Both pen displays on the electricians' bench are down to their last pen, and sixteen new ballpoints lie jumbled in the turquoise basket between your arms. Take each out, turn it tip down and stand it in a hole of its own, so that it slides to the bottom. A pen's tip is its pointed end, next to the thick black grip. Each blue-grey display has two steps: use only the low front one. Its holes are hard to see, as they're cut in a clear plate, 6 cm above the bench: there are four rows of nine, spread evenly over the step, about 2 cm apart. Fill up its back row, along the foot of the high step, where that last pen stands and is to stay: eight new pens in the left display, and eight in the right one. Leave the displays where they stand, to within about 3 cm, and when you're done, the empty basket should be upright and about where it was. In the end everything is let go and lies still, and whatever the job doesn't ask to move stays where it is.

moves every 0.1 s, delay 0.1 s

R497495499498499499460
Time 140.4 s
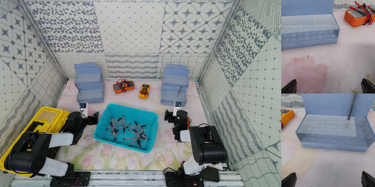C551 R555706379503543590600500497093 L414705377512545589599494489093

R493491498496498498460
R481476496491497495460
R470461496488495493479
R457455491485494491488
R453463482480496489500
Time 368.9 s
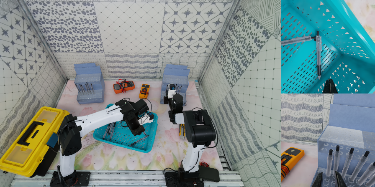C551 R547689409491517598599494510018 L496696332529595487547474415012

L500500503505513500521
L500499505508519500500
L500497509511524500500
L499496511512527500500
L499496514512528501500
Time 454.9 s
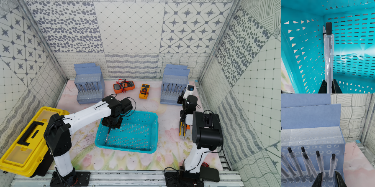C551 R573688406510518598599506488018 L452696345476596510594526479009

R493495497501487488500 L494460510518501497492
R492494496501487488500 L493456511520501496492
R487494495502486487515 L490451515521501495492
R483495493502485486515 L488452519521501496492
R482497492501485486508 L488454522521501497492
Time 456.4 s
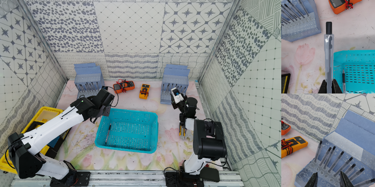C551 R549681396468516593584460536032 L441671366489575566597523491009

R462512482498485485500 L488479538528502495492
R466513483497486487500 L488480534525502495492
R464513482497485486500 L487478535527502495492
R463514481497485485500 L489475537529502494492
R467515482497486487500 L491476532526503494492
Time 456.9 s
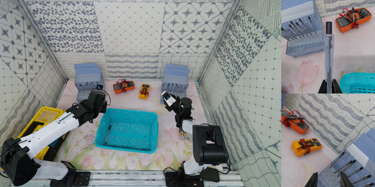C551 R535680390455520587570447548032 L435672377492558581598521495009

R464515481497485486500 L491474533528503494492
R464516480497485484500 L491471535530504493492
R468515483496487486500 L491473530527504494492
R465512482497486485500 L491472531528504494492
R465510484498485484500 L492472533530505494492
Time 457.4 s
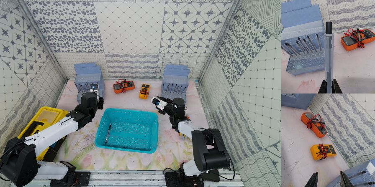C551 R521682383443528578550437559032 L430670387495539592599516499009

R470507487499487486500 L492477528526504496492
R467506486499486485500 L490477528527504496492
R466507484499486484500 L491471529530504495492
R470506486499488486500 L491471525528504496492
R469507484499487485500 L489473523527504496492
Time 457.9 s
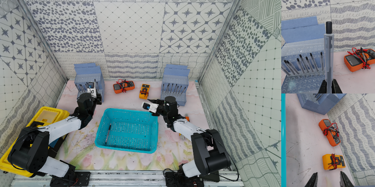C551 R505682378434536566527430566032 L425672399497518598599510501009

R469508484499487484500 L489471522527504497492
R473507487499489485500 L490471518525503497492
R469509485499487484500 L490479517520503499492
R469513484498487483500 L491480517517503499492
R472515486498488484500 L491479516515503500492
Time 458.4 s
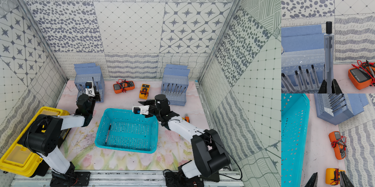C551 R493680372430544556505424565032 L421674408499503600600506501009

R470518484497487483500 L492488515513502500492
R470521483497487481500 L493496513511502500492
R473519486497489483500 L495497511510502501492
R471518484497487482500 L494501511509502501492
R471520483497487481500 L495499512510502500492
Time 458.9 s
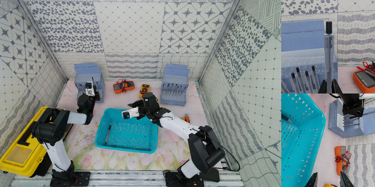C551 R479680367429554545482424562032 L418681414499501600600506500009

R475519485497488482500 L495496510510502500492
R472520481497487481500 L496493508510502501492
R472521481497486479500 L497488506510501501492
R477520485497488482500 L498482506510501500492
R476521482497486480500 L498482503509501500492
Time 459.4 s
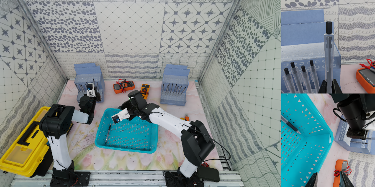C551 R464679362431564534460427555032 L418687417500500600600505500009

R477523480497485478500 L498482501508501501492
R473525480498482476500 L498483500508501501492
R475529477498480475500 L498484500507501501492
R490531482497486478500 L497484500507501501492
R499536485496487478500 L497484500507501501492
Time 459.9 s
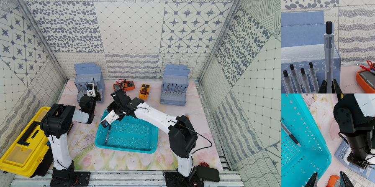C551 R450681357438575523437435542032 L418686418500498600600505500009

R502538487497487479500 L498485500507501501492
R499536489497487480500 L499489500505501501492
R501532487497489484500 L500494500
R504530488496490485500
R506528490497491486500
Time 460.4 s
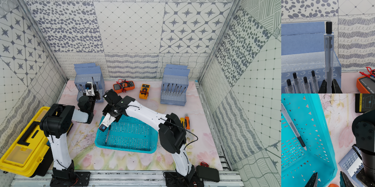C551 R448687355447583516423445533032 L417681418502492600600506499009

R504527492497491486500
R504528491497491486500 L500502500
R504528490496492486500 L500502500
R506526490496493488500
R507525491496494488500
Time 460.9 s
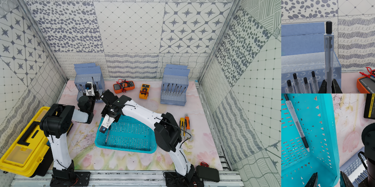C551 R446690355453587514417451526032 L417681418502491600600506499009

R507524491496494488500
R506522492496495490500
R507521491496496491500
R508520491496497492500
R507519492496497492500
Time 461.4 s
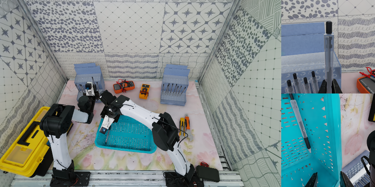C551 R446691355455588513415453523032 L417681418502491600600506499009

R507519492495498492500
R507519492495498492500
R506517493496498493500
R505511495497499495500
R503503497
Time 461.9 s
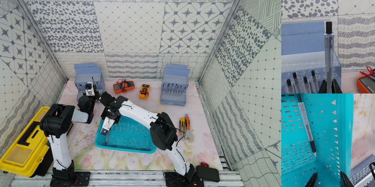C551 R448696353461592508411460523032 L417682418502492600600506499009

hold
R500498501
hold
hold
hold
R499504499501499501485 L504499501
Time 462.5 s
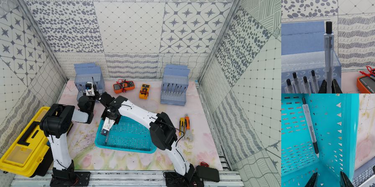C551 R448696353461592508411460523032 L417682418502492600600506499009

R499509497502499501485 L509499501499499500492
R500524495502496501492 L514500503498499500492
R500535494503493501500 L518500504497500500492
R497533496504492503500 L520499505497500500492
R494527500505492505500 L514501511496499500492
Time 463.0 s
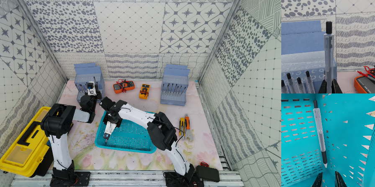C551 R450708350465593505409464519018 L421682419502494600600506499009

R491523502504492506500 L508501518495499500492
R492516501503494505500 L503503523494499500492
R493512500501496504500 L501509524493499500492
R496514499500497503500 L500519518492499500492
R498519498 L500525512493500500492
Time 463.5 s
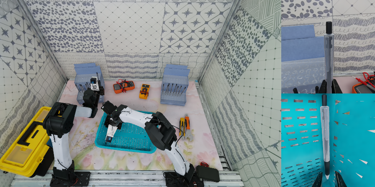C551 R448713351461592508409460512018 L424680427501497600600506499009

R500519497 L496525506495500499492
R500516497 L493521503497500499492
R499509497 L492511502
R499506498 L493503500
R500506497 L498499500
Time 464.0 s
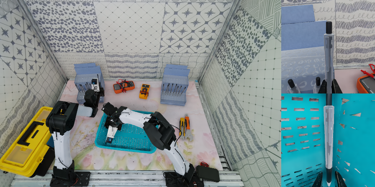C551 R448716351460591508409460511018 L421688428499503600600508500009

R501507497 L500499499
R499512497 L502499499
R496515499 L502499499
R494514500
R495511500 L501500499
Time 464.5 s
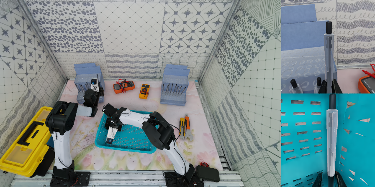C551 R447720351459591506409459510018 L421688428500503600600507500009

R496508500 L501504499
R497508500 L501509499
R497506500500501500482 L500517499
R497506500500501500482 L500523499
R500505500500501499491 L500525499
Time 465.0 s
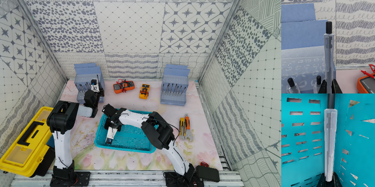C551 R446720351458590507410457510009 L422690428501502600600506499009

R503506500499501498492 L500524498
R511505502499501498492 L500518498500500500514
R518504505 L499513498500499500509
R525503506 L499508498500499500507
R529502507500504497492 L499505498
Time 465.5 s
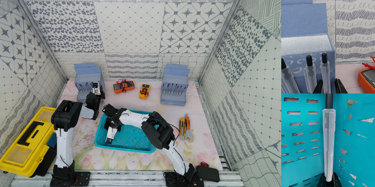C551 R446720351456589506411455510009 L422696428501502600600506499018

R527502507500504496492 L499504498
R522501505500503495492 L499506498
R517501504501502495492 L499507498
R516500503501502495492 L499507498
R516500503501502495492 L499505499
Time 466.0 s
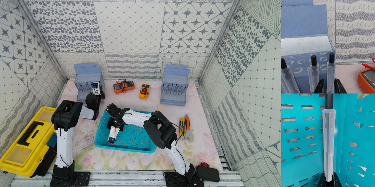C551 R449721352455589505412454512009 L422697428501501600600506499018

R516500503501502495492 L499502500
R515500503501502495492
R513500502501502495492
R511500502500502496492
R508501501500501497492
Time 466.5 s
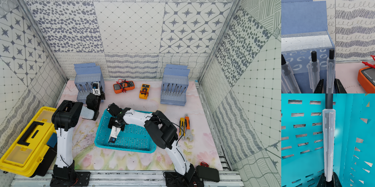C551 R452721353457590507411456513009 L422697428501502600600506499018

R506500500
R505500500
R502500499
hold
hold
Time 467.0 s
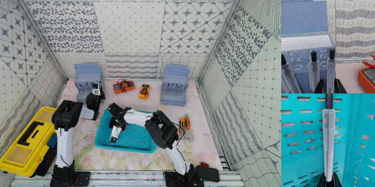C551 R453721353459591507410458514009 L422698428501502600600506499018

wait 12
R501499500499501498492 L501499496
R503497500498503495492 L500499492
R509497500496507489492 L501494480497500500500
R511496502495511485492 L500486469494500500500
R511498502493514483492 L500466467490500499500
R512500500492516482492 L503451470487500499500
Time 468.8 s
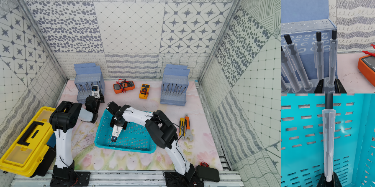C551 R459719354474596507406473521009 L420700420500512599600507499018

R509502497493512487492 L504458481491501499500
R511504496493513486492 L504480486491501499500
R511504496493514485492 L503507489489501500500
R506504498494513487492 L503516492490501501500
R504505496495511490492 L503505493495501500500
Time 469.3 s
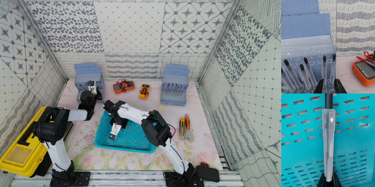C551 R464720354496600502407495536009 L420689416500521598600506499018

R502504495496508494492 L503497495
R498503496497505498492 L503493495
R493501498498504501514 L503491496
R490501499499503502513 L503491496
R489501500499503503510 L503490497
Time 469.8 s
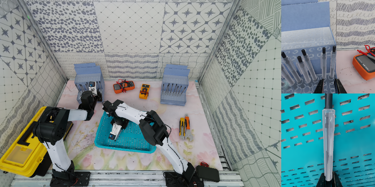C551 R468720353504600499409504540021 L420690416500523597600506499018

R488502501499502503500 L503491498
R490503500499502503500 L502494499
R493502499499501503500
R495500497
R495500497
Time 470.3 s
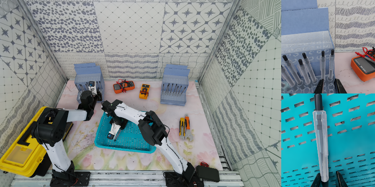C551 R465721353503600499409503542021 L421688415501522598600506498018

R493499492
R492499487
R493498487
R494497490
R497498495
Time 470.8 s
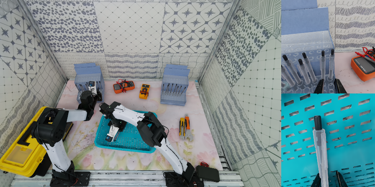C551 R463721349503600498409503542021 L421688415501522598600506498018

R499500497
R499503497
R499505498
R499505498
R499505497
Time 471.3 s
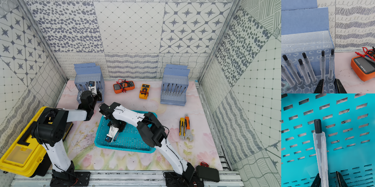C551 R463721349502600499410502542021 L421688415501522598600506498018

R499505497
R499505498
R499505498500500501479
R499505498500500501479
R498505498500500501492
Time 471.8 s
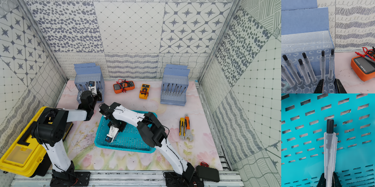C551 R463721349502600499410503543008 L421688415501522598600506498018

R498505499500499501492
R498505499500499501492
R498503499
R498502498
R498490499
R498477499
R498462499
R499453499
R503454498500500500492
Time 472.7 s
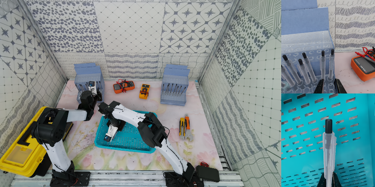C551 R460714350499600500409499542008 L421688415501522598600506498018

R508467496
R510472495499500499492
R508473496
R505470498501500501492
R503467500502500502492
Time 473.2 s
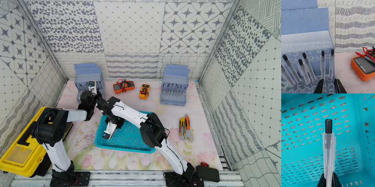C551 R461706349500600499409500542008 L421688415501522598600506498018

R504472499
R505473499502500502492
R505475499
R505476499
R504474500502500502492
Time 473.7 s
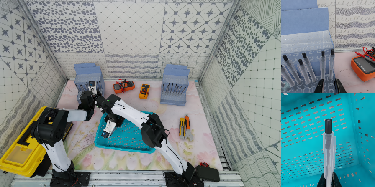C551 R461703349500600499409500542008 L421688415501521598600506498018

R503472501503500503492
R503474501503500503492
R504479500502500502492
R503479500502500502492
R503479500502500503492
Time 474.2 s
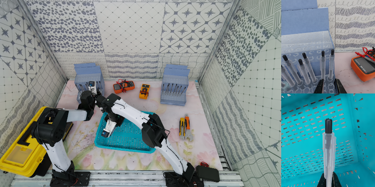C551 R462701349500600499409500542008 L421688415501521598600506498018

R503479501503500503492
R503481501502500502492
R503483500
R502489500
R502495501
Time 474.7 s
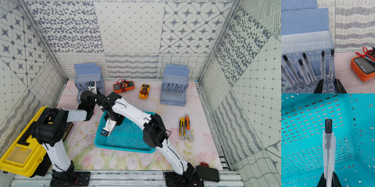C551 R462697348498600501410497543008 L421688415501521598600506498018

R501498501
R500499502
R500499502
hold
hold
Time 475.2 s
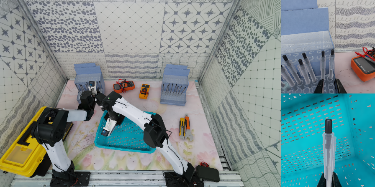C551 R462696348497600501410497543008 L421688415501521598600506498018

hold
R501497502501502502492
R501494502502504505492
R503484503503509510492
R503476505504514515492
R505470511505518520492 L500500500500500500491
R506469515505520522492 L500501500500500500491
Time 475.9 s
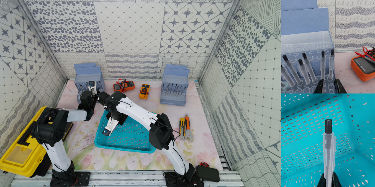C551 R466689348489599505415488551008 L421688415501521598600506498013

R510474518505521523493
R511480521504521523492
R515489523504520523492 L502500498499500501500
R517493526505520524492 L503500496497500501500
R519497528505519525492 L508499488493502501500
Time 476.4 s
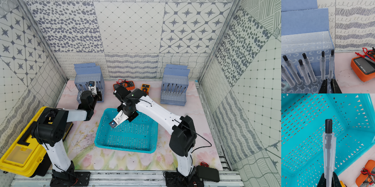C551 R479681352470594517436468569008 L421688415501521598600505498008

R520496530506519526492 L514497480489503501500
R507495525506513520492 L512495482490503501500
R507494525506512520492 L515495475488503501500
R511495526507513521492 L518502468484503502500
R509499519504510518492 L515506472485502502500
